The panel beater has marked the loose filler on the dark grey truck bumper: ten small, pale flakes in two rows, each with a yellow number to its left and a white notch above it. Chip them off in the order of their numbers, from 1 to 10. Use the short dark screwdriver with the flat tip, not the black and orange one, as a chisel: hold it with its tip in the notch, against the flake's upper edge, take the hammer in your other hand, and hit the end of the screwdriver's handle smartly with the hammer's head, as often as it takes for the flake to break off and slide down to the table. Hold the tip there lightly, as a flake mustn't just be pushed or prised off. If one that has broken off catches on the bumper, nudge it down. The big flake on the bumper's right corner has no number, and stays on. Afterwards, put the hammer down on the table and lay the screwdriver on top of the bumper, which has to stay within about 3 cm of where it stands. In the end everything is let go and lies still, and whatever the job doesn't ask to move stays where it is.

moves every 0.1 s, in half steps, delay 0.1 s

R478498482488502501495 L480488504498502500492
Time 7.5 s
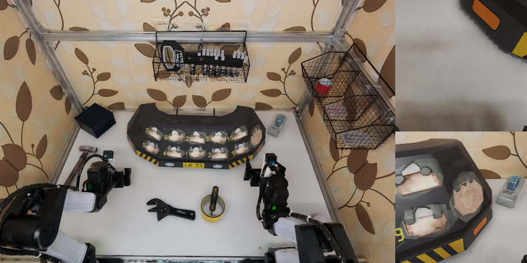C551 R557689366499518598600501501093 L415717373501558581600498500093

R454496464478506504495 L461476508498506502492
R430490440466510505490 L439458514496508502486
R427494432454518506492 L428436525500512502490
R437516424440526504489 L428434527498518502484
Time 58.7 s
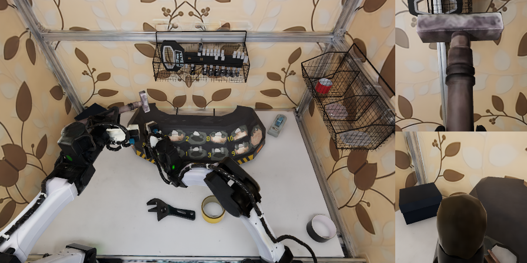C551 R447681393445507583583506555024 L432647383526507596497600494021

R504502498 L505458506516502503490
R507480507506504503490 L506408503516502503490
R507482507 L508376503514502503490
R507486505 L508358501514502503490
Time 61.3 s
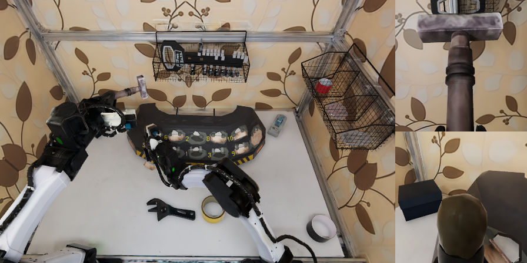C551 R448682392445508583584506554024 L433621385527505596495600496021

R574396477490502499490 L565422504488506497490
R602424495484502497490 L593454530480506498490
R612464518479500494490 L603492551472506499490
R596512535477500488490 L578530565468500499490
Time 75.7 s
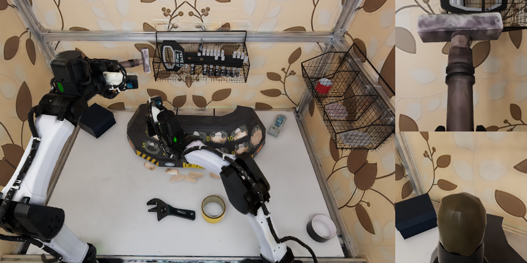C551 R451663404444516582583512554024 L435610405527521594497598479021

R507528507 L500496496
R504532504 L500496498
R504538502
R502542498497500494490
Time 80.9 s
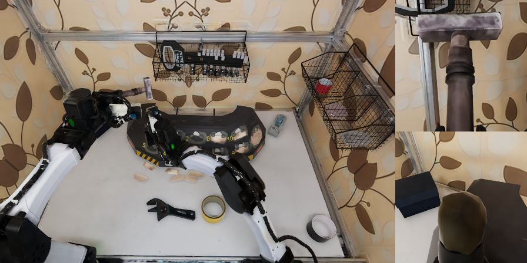C551 R448676401443525579582510556025 L433630399527519594497598481021

R517444512513506511490 L504414518494500501490
R515450509511504509490 L502438518486500501490
R511462505507502505490 L502448518484500501490
R500480498 L501478508484500501490
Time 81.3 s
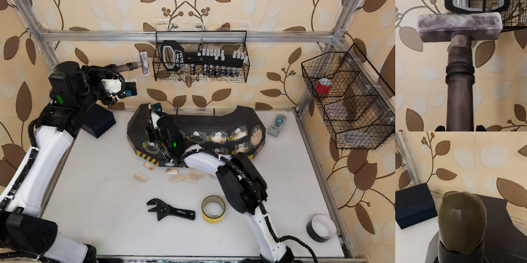C551 R451670404445519581583511554025 L434609402528514595498599486021

R489498491 L500502502486500501490
R485506489 L500524500486500501490
R485506489 L500526502488500501490
R485506489 L500514502494500501490
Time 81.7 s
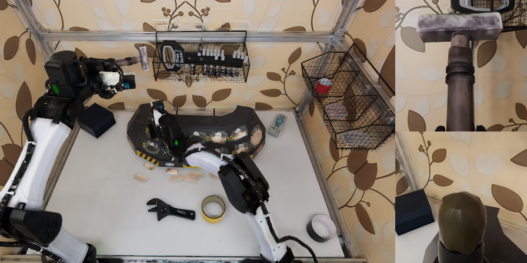C551 R452668405446517582584511553025 L434607402528518594497598482021

R487506491 L500508504
R491506493 L500506504
R491506495 L500504504
R491506495
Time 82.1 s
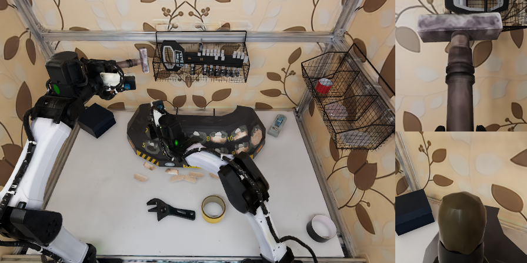C551 R452668405446517582584511553025 L434608403528520594497598480021

R491506495
R493506495 L500494498
R494504497 L500492498
R494504497 L500492498
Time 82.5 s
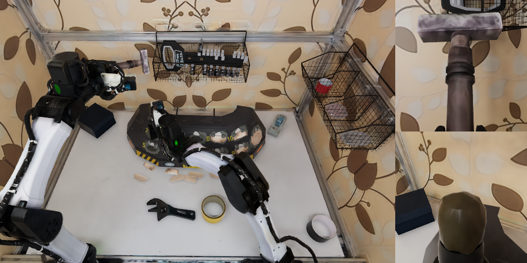C551 R452668404446517582584511553025 L434609403528521594497598480021

R496502496 L500492498
R496500498 L500492498
L500492498
L500494498
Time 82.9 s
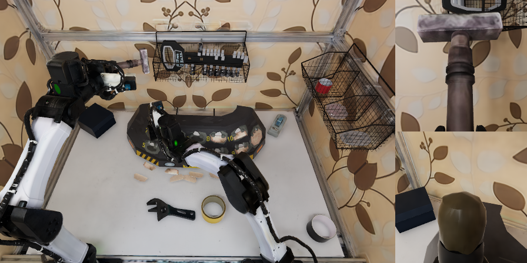C551 R452669404445518582584510554025 L434609403528520594497598480021

hold
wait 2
R501470486502502502490 L503472488500502500490
R501440472 L506446473
R548430453502506502490 L546442458500506498490
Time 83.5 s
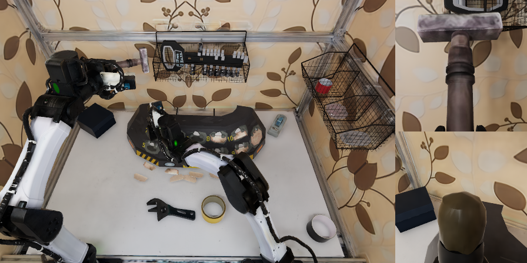C551 R451669403445519581583510554025 L434606402528520594497598480021

R597418441504510502490 L587458446498510498490
R643428443506514503490 L624494450490512499490
R654442454508516503490 L638516455486512499490
R663468477508516501490 L630526476486504501490
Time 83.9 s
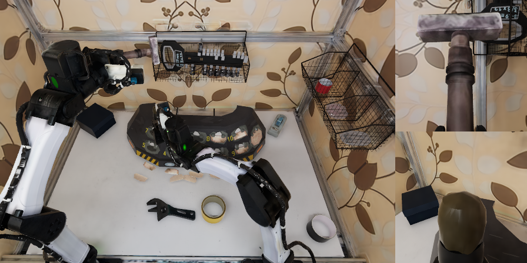C551 R462659392445519581583510554025 L448594393536514592497599486021

R659486487506514501490 L622532495488498501490
R656496496508512499490 L622540515488494501490
R651500500508510501490 L625546525490496501490
R642506511510506501490 L620548535492496503490
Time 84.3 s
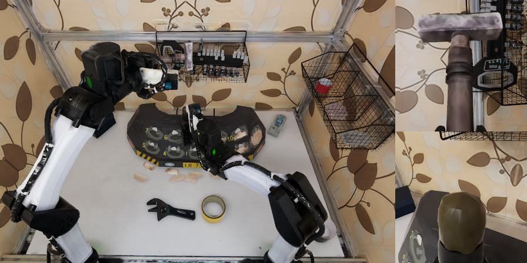C551 R489658390453518586588510546025 L472595390543516589497599483021

R632512520510504501490 L614550540494496503490
R607516522510502499490 L590544538496496500490
R582514518508500499490 L571542534496496500490
R555508513508496501490 L548536524498496500490
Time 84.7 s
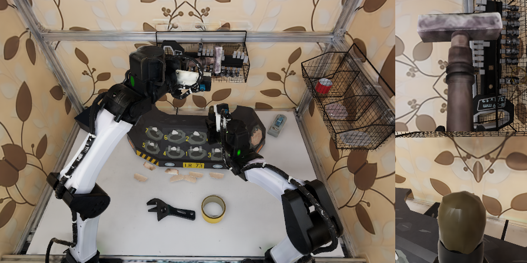C551 R510661394459518589591509540025 L492602396545518587496598482021

R543504510508496501490 L536526517
R526504504508496499490 L521516508
R516508501 L514508505
R508510499 L508506503
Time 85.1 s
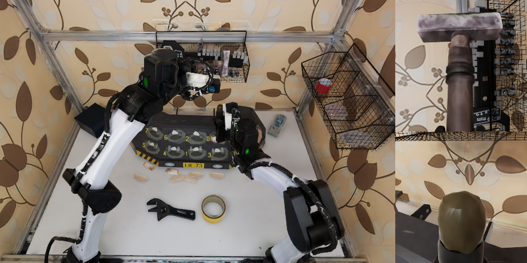C551 R516661396457515589590509542025 L497606398545519587496598481021

R508510499 L504504502
R510512499 L506506499
R512514501 L506504499
R510512501 L506506499
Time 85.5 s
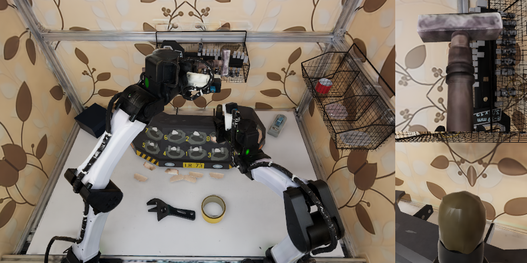C551 R516661395456514589590508543025 L497606399544518588496598481021

R508506501 L506504501
R502502502 L502506504
R500504502 L500502502
R500506500
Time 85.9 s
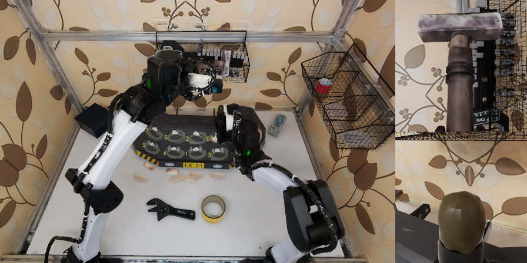C551 R517661395457513589590507543025 L498606399543519588496598481021

R500506500
R500508500 L498496498
R500506502 L500496498
R500504502 L498494498
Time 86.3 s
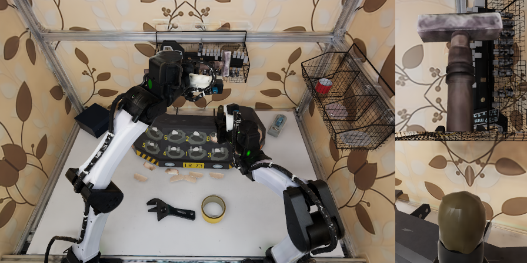C551 R517661395457513589590507543025 L498607399543519588496598481021

R500504502 L496490496
R500504502 L496490496
R500504502 L496490496
L498490496
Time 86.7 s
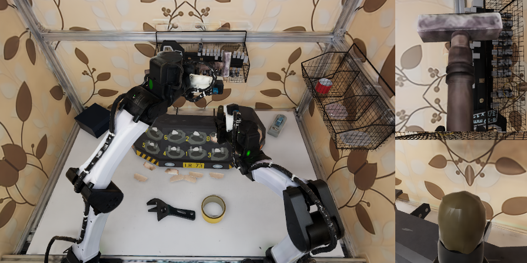C551 R517661395457513589590507543025 L498608399543519588496598481021

L498490496
L498490496
hold
L500506500
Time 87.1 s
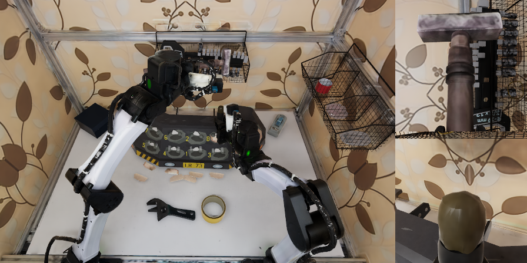C551 R517662395457514589590507543025 L498605399543517588497598482021

L502512502
L502512502
L502512502
R503506506 L502512502
R503510512 L502512502
R501514516 L502510502
R499508514 L502510502
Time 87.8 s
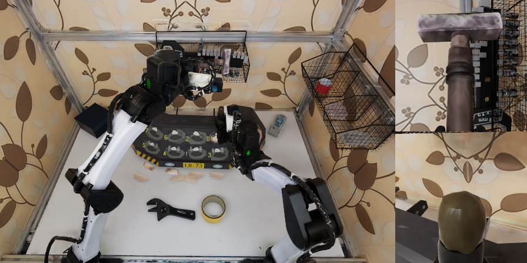C551 R518664396458516589591507542025 L498605399543517588497598482021

R497496512506498503490 L502506502
R497486512508498503490 L502506502
R495488511508498503490 L502504502
R497488508506500503490
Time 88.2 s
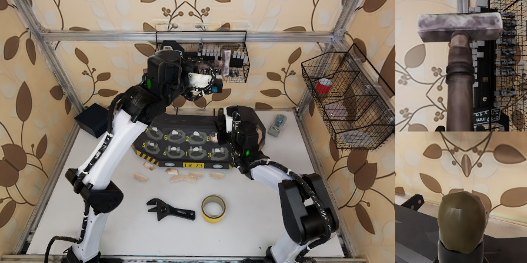C551 R518667398457517589590508542025 L498606399543518588496598481021

R497492508506500503490
R499496506506502501490
R498500504
R498506500
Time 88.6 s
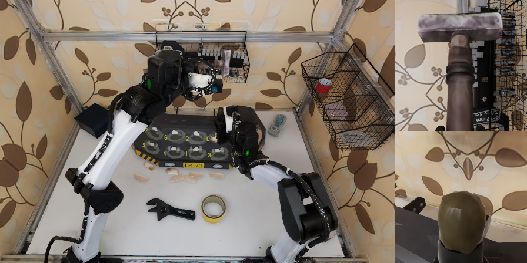C551 R517667398456515589590508543025 L498606399543518588496598481021

R498508496
R497512492
R499514490
R499516488
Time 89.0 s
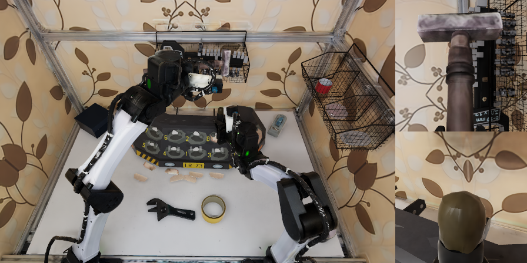C551 R517666398456513589590507543025 L498606399543518588496598481021

R501516490
R501516492
R501514492 L510554499
R499514492 L500628480
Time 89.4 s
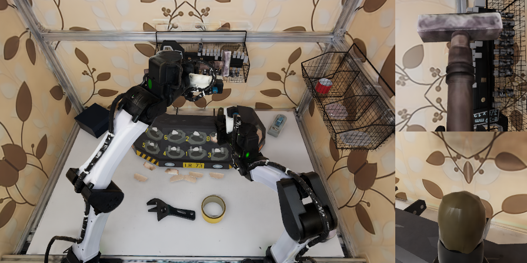C551 R517666398456512589590507543025 L498608399543519588496598481021

R499516492 L498742454500502498490
R501516492 L494654454511500489490
R501514494 L502514478526500476490
R502486502 L510436495517502490490
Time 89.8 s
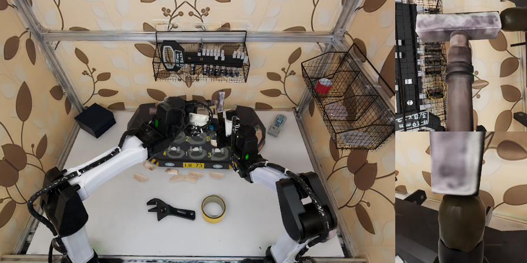C551 R517671396456516588590508543025 L496644395541527587493596474021

R503474506508502501490 L504392502513502493490
R503474506508502501490 L499362510511502493490
R503474506508502501490 L495354513510500495490
R503476506506502501490 L495372509
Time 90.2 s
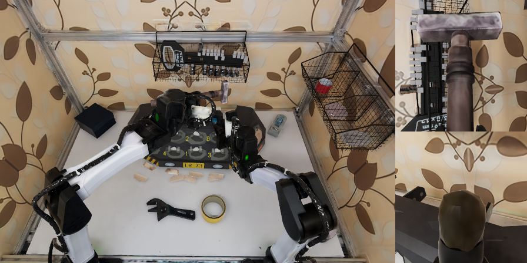C551 R517671396457517588590508543024 L499629396544519588497598480021

R501478506506502501490 L491402511497500506490
R500480504 L489436513493500511490
R500486502 L485458513491500515490
R496494496 L485496507487500515490
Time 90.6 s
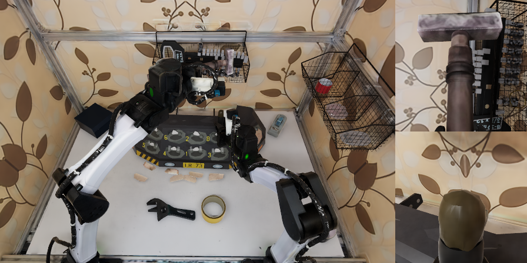C551 R518669397459514590591507541024 L500605398545510589503599487021

R493500495 L486522503487500515490
R493500495 L490542499486500517490
R495500494 L492538501487500515490
R496500496 L492520501493500509490
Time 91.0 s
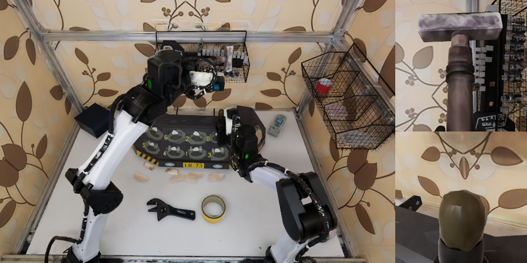C551 R518668397459514590591507540024 L499604398545515588500599484021

R496502496 L492508501
R496506496 L492500501
R496506496 L492496501
R498506498 L494492499
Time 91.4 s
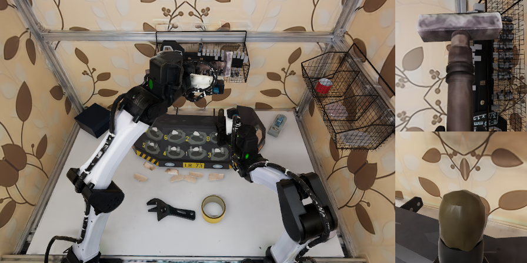C551 R518668397459513590591507541024 L499607399544519588496598481021

R498506498 L496492496
R498506498 L496490496
R500506498 L498490496
R500506500 L495484494
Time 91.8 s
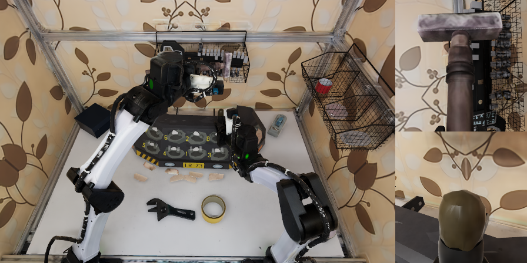C551 R518668397458513590591507541024 L499608399544520588495598480021

R500504500 L495484494
L495484494
L495484494
L495484494
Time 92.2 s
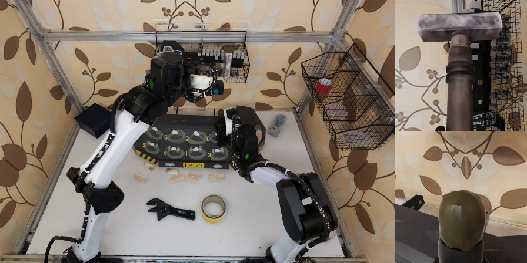C551 R518668397458514590591507541024 L499608399544520588495598480021

L495484494
R503476484502500500490 L496468474506502497490
R505452465504502500490 L498452454508504495490
R546468450510506499490 L534478435510506495490
R587502444514510497490 L573512425512508495490
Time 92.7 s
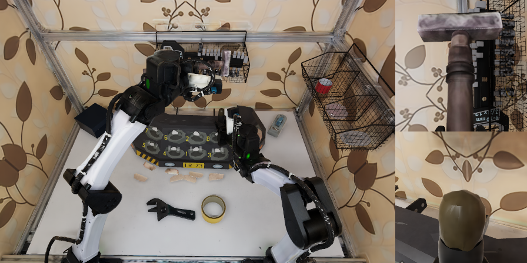C551 R518665396458513590591507542024 L497606398544519588496598481021

R611562462509512493490 L607556444512510495490
R616582489509512493490 L620578473515510493490
R583560504516506495490 L597578509515504493490
R557544513518502496490 L567568524513498493490
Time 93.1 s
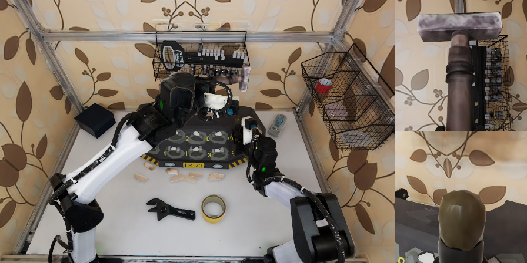C551 R535669388464509593593503535024 L512612384553514584496599486021

R537534511516500497490 L539536529515494491490
R531528509514500499490 L536522525515496487490
R520520504512500499490 L534528521509498491490
R512516501508500499490 L530536517
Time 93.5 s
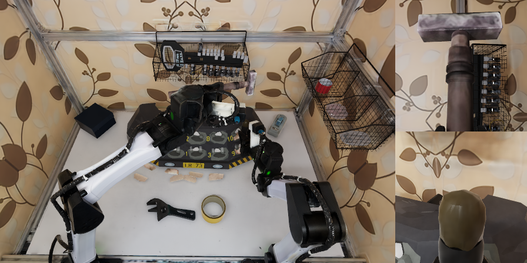C551 R541674390465504594594500535024 L516616386552507585500600492021

R506516497 L528542516
R506518497 L526546516
R508524497 L526552516497498506490
R508528497 L526554516495498509490
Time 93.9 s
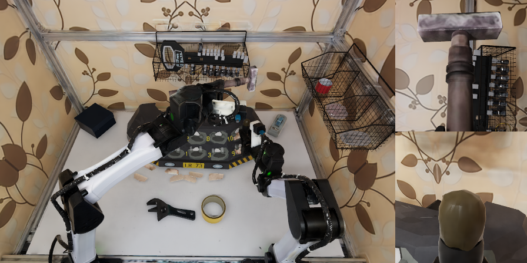C551 R541672391465500594594499535024 L516614386553503585504600495021

R508526499 L524554516495498509490
R506516499 L519544510495500509490
R504504500 L510524503
L502498496
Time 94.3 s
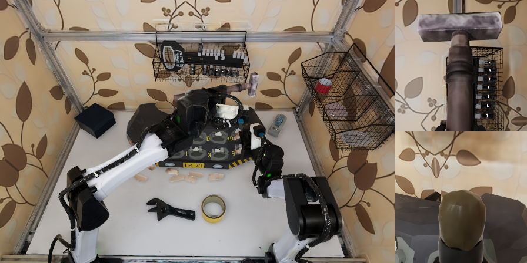C551 R542676390465502594594499535024 L519622389551507586500600492021

L497484492
L497484492
L497484494
L495484494
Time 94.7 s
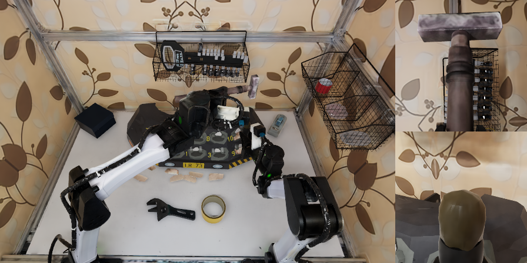C551 R542675390465501594594499535024 L520623389552507585499600492021

L496484496
L496484496
L496486496
L496486496
L496486496
R497508506 L496486496
R493514511 L496486496
R491516515 L496486496
R492510517 L496486496
R494496517 L496488496
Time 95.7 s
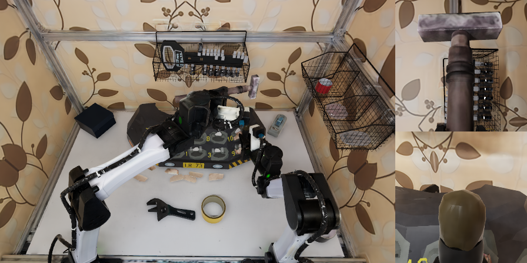C551 R542680391465504594594500535024 L520622389552507585499600492021

R494488517508500499490 L496492496
R493484515508500499490 L498494498
R493488515508500499490
R493490515506502499490
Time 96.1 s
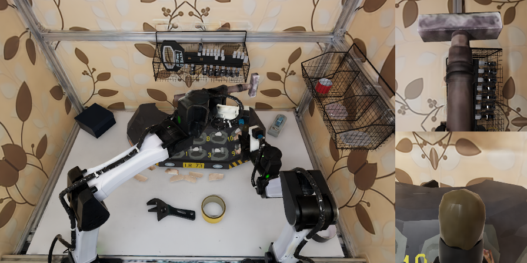C551 R542681392465504594594500535024 L519621388552506585500600493021

R495494513 L500506500
R497496510 L500506500
R497498508 L500504502
R499500506 L500504500
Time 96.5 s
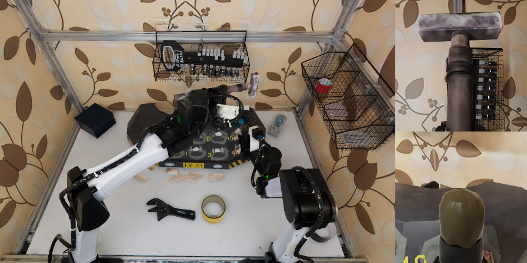C551 R542682392465503594594499535024 L519620388552506585500600493021

R500504504 L500504500
R502504500 L500504500
R504506498 L500504502
R502506498
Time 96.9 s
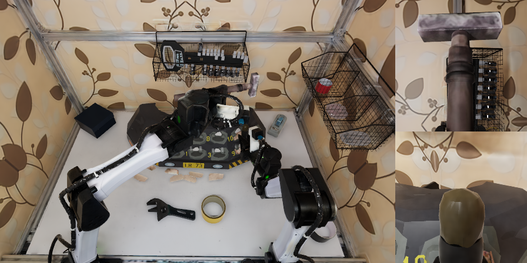C551 R542682392465502594594499535024 L519620388552506585500600493021

hold
L508638495
R498498502 L515774489
L515756491
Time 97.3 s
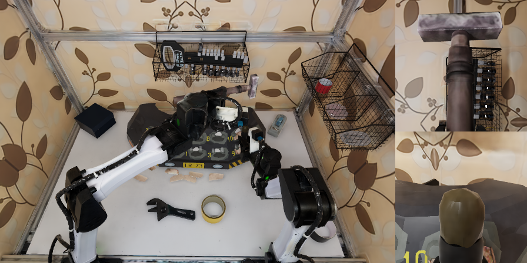C551 R542682391465503594594499535024 L518627387552505585501600494021

L524668504
R502498502 L517502512509498489490
R498480504508500501490 L505404514512498483490
R498484502 L501380514511498487490
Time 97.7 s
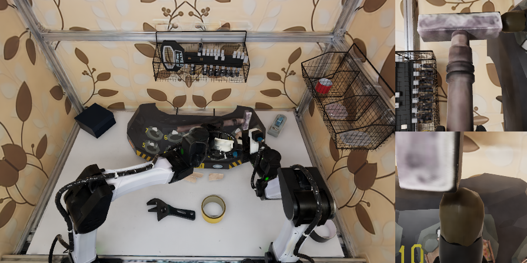C551 R543684391466504594594499534024 L519655386552512585495599489021

R496488502 L497368512507498491490
R496494502 L495378509
R498496502 L493394507
R498498502 L491412507497498506490
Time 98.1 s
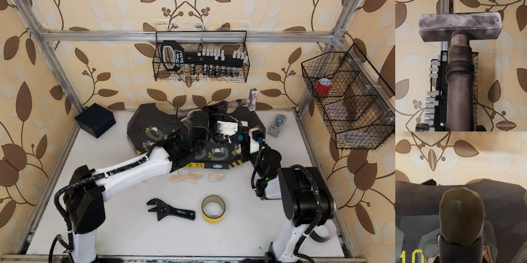C551 R543683391466502594594499534024 L521633387552503585503600495021

R498498502 L491430509493498509490
L495474513493498511490
L502518518491498513490
L510560523487498515490
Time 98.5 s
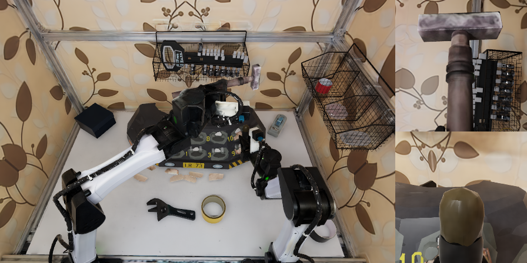C551 R543682392466501594594498534024 L518612385552497585507600499021

L512574525486498517490
L512564525489498513490
L512552525493498509490
L512546523495500507490
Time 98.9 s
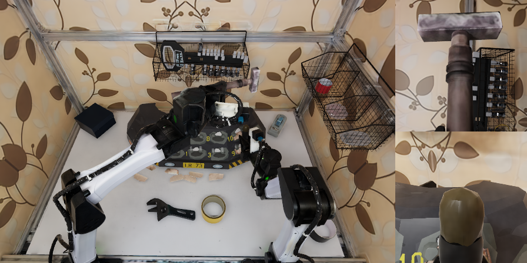C551 R543682392466501594594498534024 L518614385552502585503600496021

L514540517495500507490
L511526507
L506508499
L502494496
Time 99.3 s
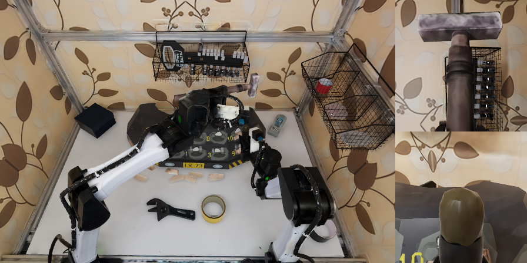C551 R543682392466501594594498534024 L519621389551507586499600492021

L500488496
L500488496
L500488496
L500488496
L500490496
L498488496
L498490498
L498490498
R496486502 L491492511498500496490
R495470507504500502490 L484494524493500495490
R496460502 L484494526491502495490
R500452496506500503490 L484500528489500495490
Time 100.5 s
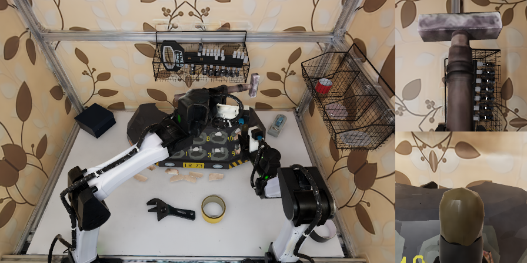C551 R542682392466502594594499534024 L519620389552507585501600491021

R500454496508500503490 L492516523490500499490
R502464496506500501490 L501532516488500505490
R502480496 L509542511489502509490
R502482496 L509540509491502509490
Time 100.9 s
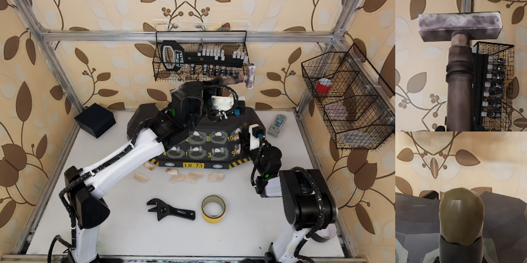C551 R542678392466499594594499534024 L516616391552505585506599490021

R502480496 L507534509493500507490
R502480496 L505528510495500507490
R502482496 L505524510495500507490
R502490498 L503520508496500504490
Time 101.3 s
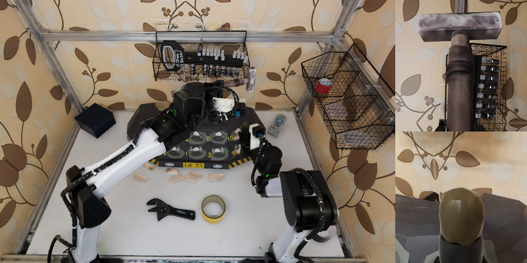C551 R542677392466499594594498534024 L517619392552508585504599488021

L498508504
L496498502
L496492500
L496492498
